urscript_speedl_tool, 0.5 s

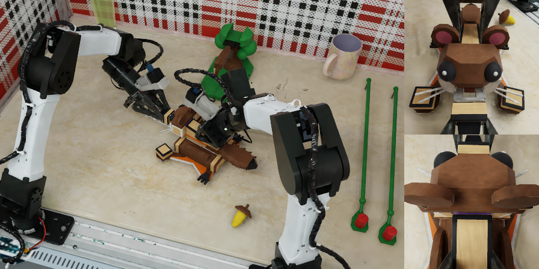R 6 872 730, -53 77 36, 56 0 83, 31. L -96 874 800, 72 49 -49, -55 -3 -83, 30. Camera 952, 0 77 64, 100 0 0

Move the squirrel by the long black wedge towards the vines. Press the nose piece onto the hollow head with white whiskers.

speedl(in_tool([0.000, 0.000, 0.000, 0.00, 0.00, 0.00]), a=5) # right
rq_move(255) # right
speedl(in_tool([0.001, 0.000, 0.000, 0.00, 0.00, 0.00]), a=5) # left
rq_move(255) # left
